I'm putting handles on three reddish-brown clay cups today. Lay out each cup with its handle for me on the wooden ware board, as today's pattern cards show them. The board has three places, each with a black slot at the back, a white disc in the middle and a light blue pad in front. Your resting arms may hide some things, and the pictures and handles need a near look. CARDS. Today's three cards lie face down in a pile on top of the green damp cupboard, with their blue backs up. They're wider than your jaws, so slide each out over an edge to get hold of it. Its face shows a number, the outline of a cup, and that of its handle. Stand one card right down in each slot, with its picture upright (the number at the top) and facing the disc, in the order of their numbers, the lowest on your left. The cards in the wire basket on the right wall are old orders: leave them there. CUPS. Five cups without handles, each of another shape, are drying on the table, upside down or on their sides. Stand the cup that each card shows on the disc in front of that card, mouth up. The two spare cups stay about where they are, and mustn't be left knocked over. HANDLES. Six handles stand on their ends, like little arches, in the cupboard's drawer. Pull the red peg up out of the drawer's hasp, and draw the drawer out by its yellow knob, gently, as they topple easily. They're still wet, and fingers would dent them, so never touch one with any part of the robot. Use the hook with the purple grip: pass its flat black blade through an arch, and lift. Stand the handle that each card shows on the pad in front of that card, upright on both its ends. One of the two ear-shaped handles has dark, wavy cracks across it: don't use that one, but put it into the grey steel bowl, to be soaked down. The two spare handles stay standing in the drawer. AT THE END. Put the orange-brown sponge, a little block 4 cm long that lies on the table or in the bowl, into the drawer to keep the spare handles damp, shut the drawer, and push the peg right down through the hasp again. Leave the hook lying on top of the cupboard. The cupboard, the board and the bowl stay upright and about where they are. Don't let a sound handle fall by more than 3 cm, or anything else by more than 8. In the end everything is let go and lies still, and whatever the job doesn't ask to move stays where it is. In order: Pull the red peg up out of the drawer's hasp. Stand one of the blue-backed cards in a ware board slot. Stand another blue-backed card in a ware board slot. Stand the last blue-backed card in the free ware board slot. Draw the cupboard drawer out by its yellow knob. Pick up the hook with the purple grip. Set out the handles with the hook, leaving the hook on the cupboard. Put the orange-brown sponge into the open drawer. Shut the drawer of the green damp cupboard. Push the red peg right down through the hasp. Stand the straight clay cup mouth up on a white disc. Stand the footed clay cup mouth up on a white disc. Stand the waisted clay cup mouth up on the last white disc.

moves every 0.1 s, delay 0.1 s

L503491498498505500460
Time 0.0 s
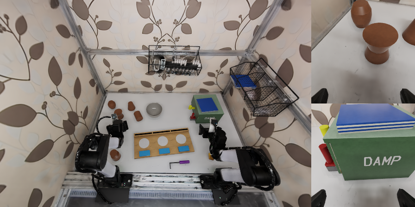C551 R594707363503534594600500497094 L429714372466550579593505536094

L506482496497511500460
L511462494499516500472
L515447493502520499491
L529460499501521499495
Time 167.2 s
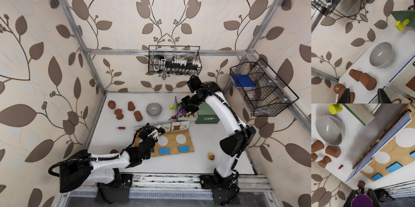C551 R541665364460591513558536427016 L492679348510516598567571481035

R498490521518488496490 L470512503491502487500
R499483521521486496490 L471514503489503485500
R500485522523483493490 L461513505488503482500
R502486522525481492490 L461510505488503479500
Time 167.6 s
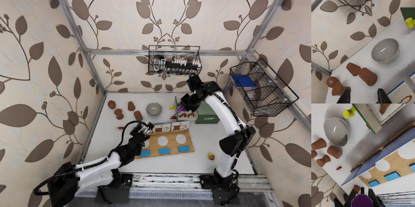C551 R542664367462590520567542439016 L480678352511521597579557479035

R502486522526481491490 L468505505489506479500
R503485522526481491490 L476502505490507480500
R503487519522485493490 L487500502492508483500
R507488522522486492490 L488499505492508482500
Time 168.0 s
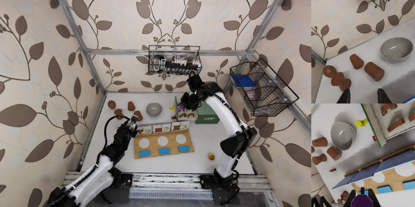C551 R543663371466589530580544459016 L464677356511527596590537479035

R512489525523487491490 L483499509491507481500
R511489523520489492490 L485499508493506485500
R510488523521489492490 L487493507496507485500
R510487523522489492490 L486490508498507484500
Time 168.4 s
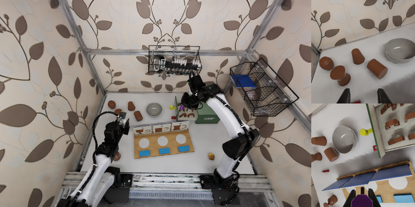C551 R544663374468587537587542476016 L454677359515532593595520478035

R509489520520490493490 L483487508499505486500
R510488521522489492490 L479489508500503488500
R511489523524488490490 L478492507500502490500
R509489521521490492490 L483495505500501493500
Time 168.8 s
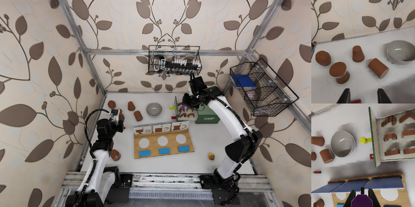C551 R547664376471584545592537491016 L445678362519535592598505478035

R512492522523490491490 L493493503502502496500
R514494523525489489490 L505490501504504499500
R520502521526488486490 L506489501504504500500
R522503522528487485490 L505489501504503501500
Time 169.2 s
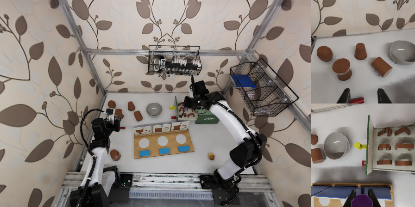C551 R551668377474581552596527506016 L441679363520537591598499479035

R522503523528488486490 L504490502504502501500
R519499522526489488490 L503490502504502501500
R515494522524490490490 L502491502503502501500
R508487521521493493490 L501491501503501501500
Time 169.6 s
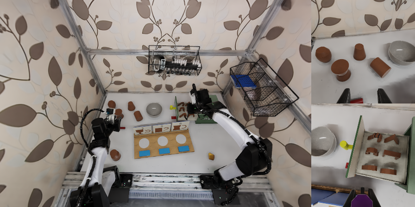C551 R558676378478577560597512521016 L442678363521536591598499478035

R505487518518495496490 L501493501503501501500
R503488514515497498490 L501497500
R504490511512498498490
R505491510511499499490
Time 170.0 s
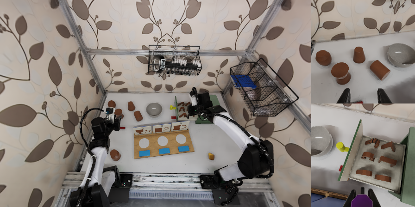C551 R559678379478573565596504528016 L442676364522534592597499477035

R505491510510499499490
R505493509510499499490 L500503499
R505493509510499499490 L500503499
R504491510510499500490 L500503500
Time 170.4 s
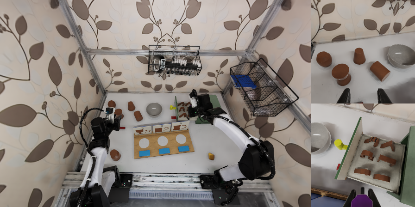C551 R560681378478572566596502530016 L442676364521533592597500477035

R503487511509500500490 L500503500
R502485512509501501490 L500503500
R502484511509501501490 L499503500
R502484511509501501490 L500503500
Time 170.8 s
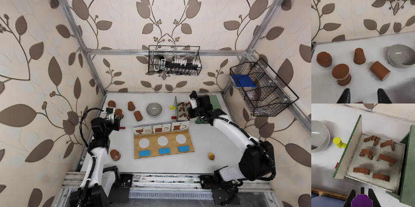C551 R560682378478572566595501530016 L442676364521533592597500477035

R502485511508501501490 L500503499
R502487509507501501490 L500503500
R502491507505500501490 L499503500
R501494505504500501490 L500503500
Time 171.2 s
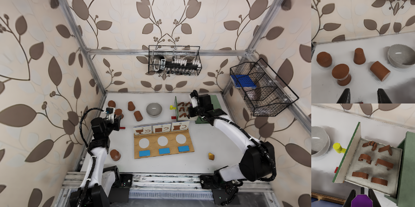C551 R561679380478568570595500530016 L442676364521533592597500477035

R500498502 L500503499
L500503500
L500503500
L500502500
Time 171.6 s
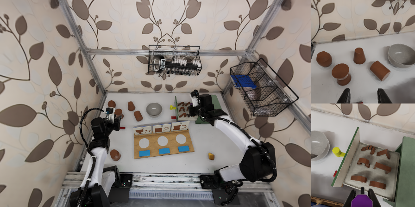C551 R561678381478566572596499530016 L442676363521533592597500477035

hold
hold
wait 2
R507498500503504502490
R514496501506508504490
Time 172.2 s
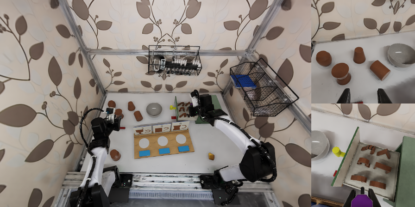C551 R561678381478566572596499530016 L442676363522534592597500477035

R525499499509511504490
R531499501510512504490
R530499502511512503490
R520502504508508503490
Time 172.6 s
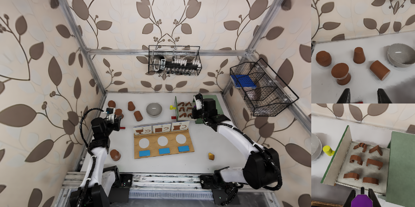C551 R568680379483561577598499522016 L442676363522534592597500477035

R510504504506505502490
R505506504503504502490
R504506503502503502490
R504505502502503502490
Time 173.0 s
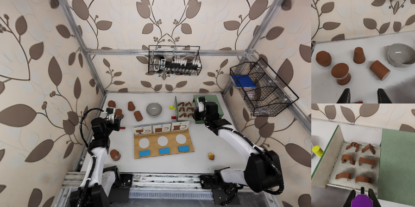C551 R572683378487558580599499517016 L442676363522534592597500477035

R504506502501502502490
R504506501501502502490
R503505502501502502490
R502504501
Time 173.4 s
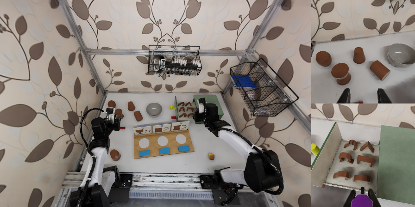C551 R573686378488558581599499516016 L442676363522534592597500477035

R501502502
R501500502
R501498503
R501499502
